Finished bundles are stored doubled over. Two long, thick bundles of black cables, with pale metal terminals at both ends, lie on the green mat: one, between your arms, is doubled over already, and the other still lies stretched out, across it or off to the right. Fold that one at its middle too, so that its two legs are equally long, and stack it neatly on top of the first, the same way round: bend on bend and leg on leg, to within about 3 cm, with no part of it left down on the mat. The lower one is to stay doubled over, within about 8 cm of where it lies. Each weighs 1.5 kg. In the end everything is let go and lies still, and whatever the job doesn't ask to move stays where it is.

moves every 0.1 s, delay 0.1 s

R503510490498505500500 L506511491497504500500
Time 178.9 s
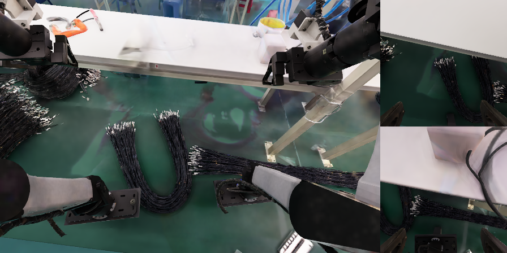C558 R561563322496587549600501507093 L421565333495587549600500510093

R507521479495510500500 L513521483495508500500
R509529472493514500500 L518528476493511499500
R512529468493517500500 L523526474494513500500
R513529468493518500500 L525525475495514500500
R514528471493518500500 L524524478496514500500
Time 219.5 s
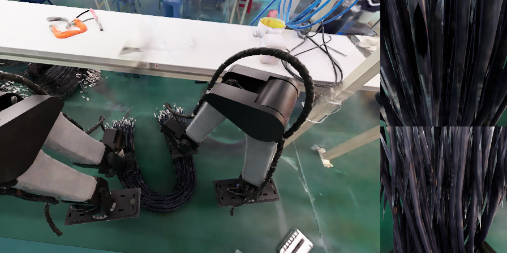C558 R499662319488596525597506525066 L441665302498598521595496530066

R501499502 L506501493496500496490
R500499502 L507501494497500496490
R500499502 L507501494497500496490
R500499502 L507501494497500496490
R498495506504499501490 L507496495500497497490
R495491509507498502490 L507491495503495498490
R494492512506497502490 L508491497502493498490
R492493514505496502490 L508493506502492497490
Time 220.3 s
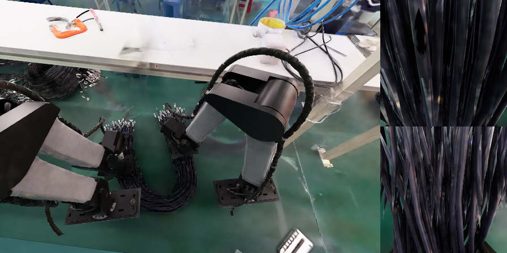C558 R499662318488596524596505526066 L441664297496598519595498532066

R491493516505497502490 L508495514503493496490
R491496516504498502490 L507498519503494496490
R491499516503499502490 L507500520503495495490
R491502516502500502490 L507503521502496494490
R491500516503500503490 L508501521504497494490
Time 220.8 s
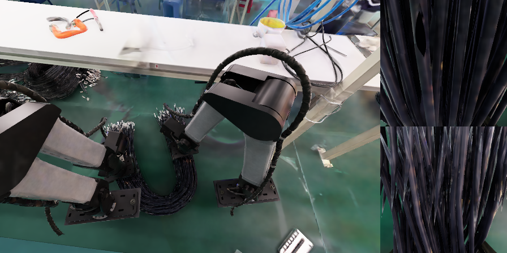C558 R499663318490597521596503529066 L442665295495599512594500535066

R491498516504500503490 L508499521506497494490
R491495516505501504490 L509497521508498495490
R491495516505501504490 L509497521508498495490
R491495516505501504490 L509497521508498495490
R491495516505501504490 L508497521508498495490
R490495515505500504490 L508497521508498495490
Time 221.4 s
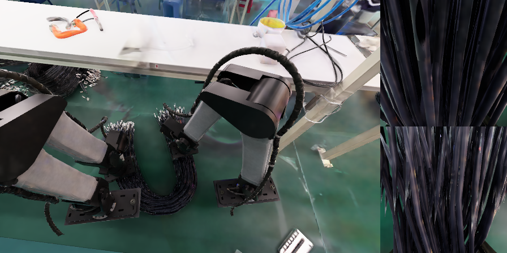C558 R499664318490597520595504530066 L441666295496599510593501536066

R489494514505500504490 L508497521508498495490
R490494513505501504490 L509497521508498495490
R490494513505501504490 L509497521508498495490
R491494513505501504490 L508497521508498495490
R491494512505502504490 L508497521508498495490
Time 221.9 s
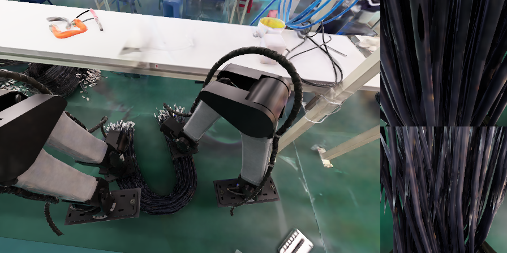C558 R499664318489598519595504531066 L441666295496599510593501536066

R492495511505502503490 L509497521508498495490
R492495511505502503490 L508497521508498495490
R492495511505502503490 L508497521508498495490
R493495510505502503490 L508497521508498495490
R495496509504502502490 L509497521508498495490
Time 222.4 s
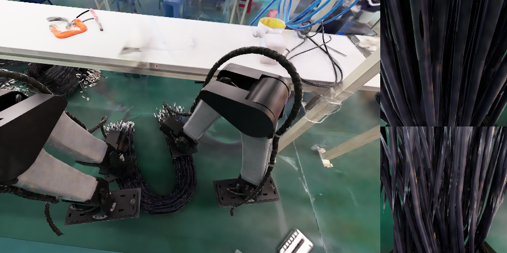C558 R497663321487597522595506531066 L441666295496599510593501536066

R500498503 L509497521508498495490
R506502496 L508497521508498495490
R508503494498501497490 L508497521508498495490
R508503494498500497490 L509497521508498495490
R506502496499500498490 L508495527510498495490
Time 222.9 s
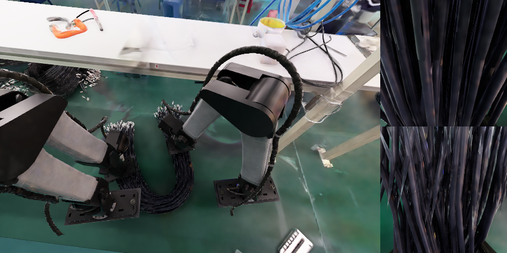C558 R495662323485595526595507530066 L441666295496599510593501536066

R505500498 L508494532512498495490
R505500498 L508494533512498495490
R504499499500501498490 L508493536514498496490
R503499500 L508492539515498496490
R502498501501501499490 L508492542516498496490
R501498501 L507491543516498496490
R500497502 L507490546517498496490
R499496503502500499490 L507489548518498497490
R499496503 L507489549519498497490
R499496503 L507489548518498497490
R499497503 L507489548518498497490
R499497502 L507489548518498497490
R499497502 L507489548518498497490
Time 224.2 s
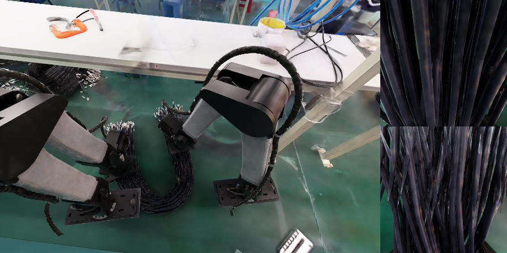C558 R495662324485595527595506530066 L441666295496599510593501536066

R500497502 L507489548518498497490
R500498502 L507489548518498497490
R500498501 L507489548518498497490
L507489548518498497490
L507489548518498497490
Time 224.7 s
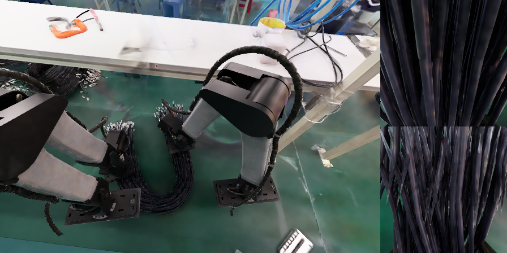C558 R495661324486595528595505530066 L441666295496599510593500536066

L507489548518498497490
L505488545517498497490
L504487542516498497490
L504486539514498498490
L503486539514498498490
L502486537513498499490
L501486535512499499490
L501486534512499499490
L501487535512499499490
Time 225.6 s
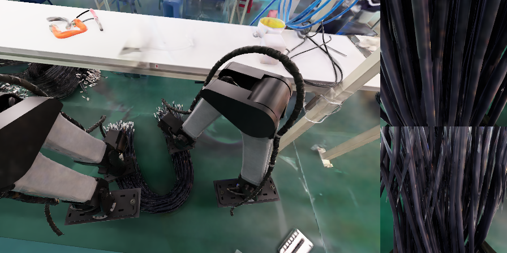C558 R495661324486595528595505530065 L441665295496600508593500537066

L502488536513500499490
L502489537514500499490
L502489538514500499490
L502489538514500499490
L503489538514500499490
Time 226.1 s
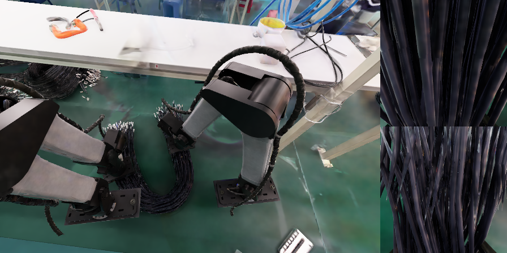C558 R495661325486595528595505530065 L441664294497600508593500538066

L503489537514500500490
L502490535513500500490
L502491534513500500490
L500493532512499500490
L500494527511499501490
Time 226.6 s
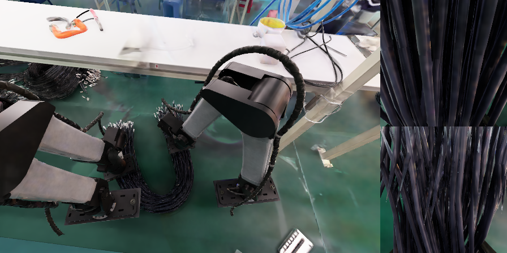C558 R495661325486595528595505530065 L442663297498599510593498537066

L499495523510499501490
L499496520509499501490
L498496518508499502490
L498497515506499502490
L497498511505499502490
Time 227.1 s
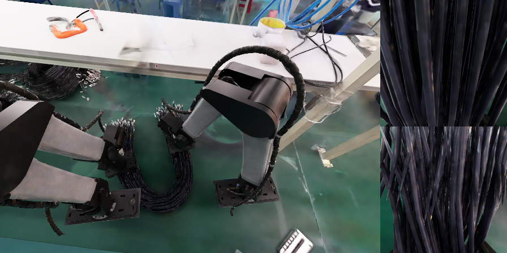C558 R495661325486595528595505530065 L443662301499599516593495537066

L497498507503499502490
L497499503
R500501498 L497500500
R500501498 L498501498
R501501498 L499501497
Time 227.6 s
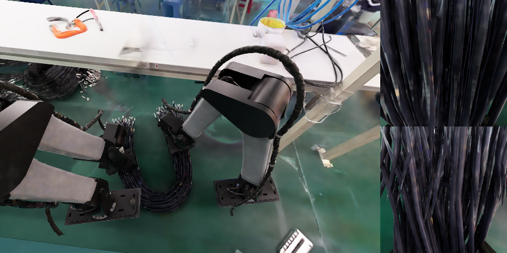C558 R495661325486595529595505529065 L442662304497598520593495537066

R501501498 L500501496
R501502497 L501502492497500499490
R501502497 L501502492497500499490
R501501497 L501502492497500499490
R502505496 L502506493497500499490
R503509494 L502509494497500499490
R503508494498500500529 L501509494497500499529
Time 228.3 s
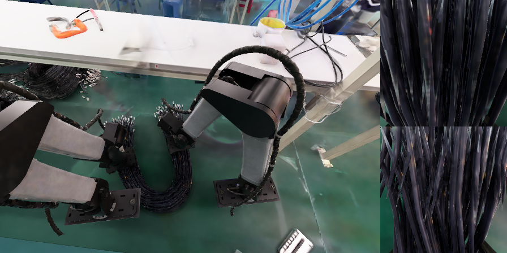C558 R495661325486595529595506529065 L442662305496598521593495537066

R503508494498500500529 L501507494497500499529
R503508494498500499525 L502505493497500499525
R511511490496500496500 L503510478491501498500
R513512488495500495500 L503513468487501497500
R513512488495500495500 L504514466486502497500
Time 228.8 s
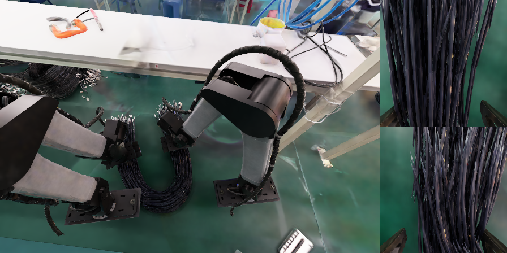C558 R492660327481593532595509530093 L441660312494595531592493538093

R513512488496500495500 L505514466486502497500
R513489487496500495500 L503491469487502497500
R512464487497500495500 L501465476490501498500
R511442486498501497500 L497442491494501499500
R511431485 L492435498493501500500
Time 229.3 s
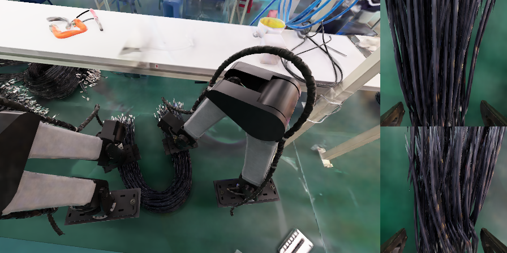C558 R494653323483594529595508531093 L443651310498596529592490537093

R530443480495502494500 L478449493486500501500
R551458473490503488500 L467462489481501502500
R557477474488503485500 L468478488481502502500
R550488478489503487500 L477487491485505501500
R539495483491502489500 L486493492489506500500
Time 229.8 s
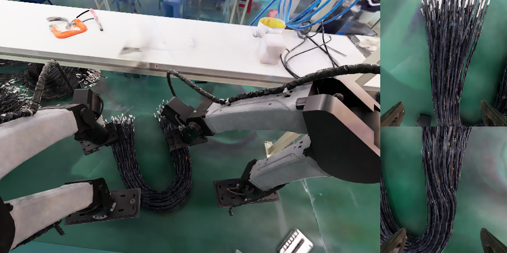C558 R504635316487596524596506528093 L431635316494598520591497542093

R531497486493500491500 L490495494492505500500
R526496489494500493500 L491493498495504500500
R522496491495500494500 L492493501497503500500
R520497492496500495500 L493493501497502499500
R518497493497499496500 L493494501497502499500
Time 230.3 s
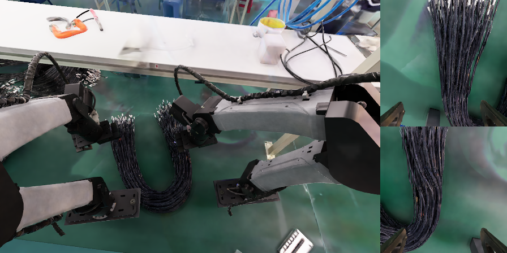C558 R510634313493598518596502527093 L427634315494599515592500539093

R518497494497500496500 L494494501497501499500
R518497494497500496500 L494494501
R515497494497500497500 L496494500
R512498495498499497500 L498495499
R510498496 L499496499
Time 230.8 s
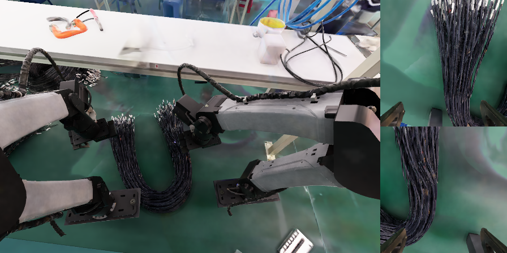C558 R513633312494598516596501527093 L425633316494599513592500539093

R509499497 L500496498
R509499497 L500496499
R509499497 L499496499
R507499498 L499497499
R505499499 L500499498
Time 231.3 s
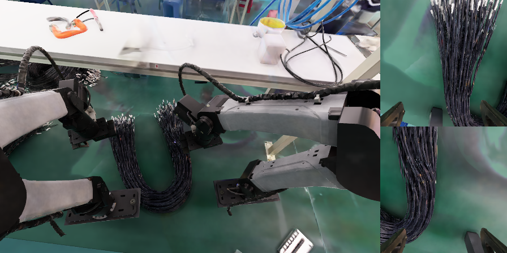C558 R514633311495599516596500528093 L425632316495599513592500539093

R502500500 L501500498
hold
hold
hold
hold
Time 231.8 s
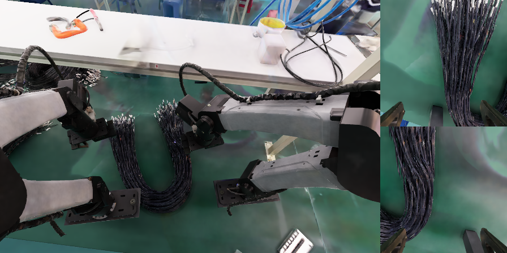C558 R515633311496599515596500528093 L425632316495599512592500539093

hold
hold
hold
hold
hold
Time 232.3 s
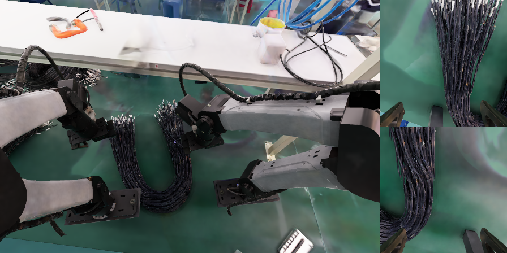C558 R515633311496599515596500528093 L425632316495599512592500539093

hold
hold
hold
hold
hold
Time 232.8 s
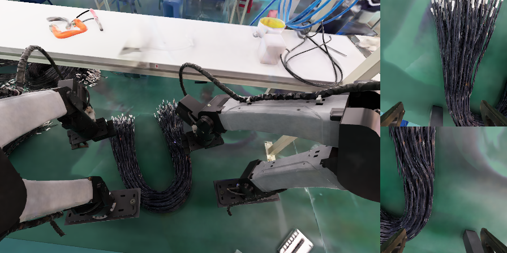C558 R515633311496599515596500528093 L425632316495599512592500539093

done
